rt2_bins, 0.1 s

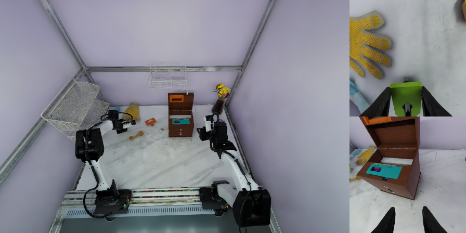R 342 -232 209, 78 35 -51, 30 -94 -19, 39. L 481 334 40, 46 -9 -88, -86 -27 -43, 44. Camera -109 -49 904, 63 -2 -78, -3 -100 0

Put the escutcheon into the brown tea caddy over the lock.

0 128 128 128 128 128 128 149 128 128 128 128 128 128 166
